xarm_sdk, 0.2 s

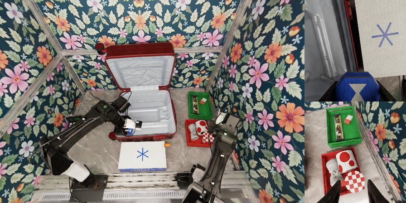R 236 -430 221, 66 -24 -71, -34 -94 1, 44. L 223 71 204, 2 -30 -95, -99 14 -7, 56. Camera -135 -72 897, 64 0 -77, -2 -100 -2
right.set_servo_cartesian([235.6, -429.9, 220.8, 179.5, -44.7, -19.4])
right.set_gripper_position(394)
left.set_servo_cartesian([223.0, 71.3, 204.1, -175.9, -17.0, -99.4])
left.set_gripper_position(502)

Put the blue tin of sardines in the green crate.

right.set_servo_cartesian([235.7, -429.9, 221.0, 179.5, -44.8, -19.4])
right.set_gripper_position(393)
left.set_servo_cartesian([171.7, 29.1, 176.1, -176.9, -19.2, -104.2])
left.set_gripper_position(134)
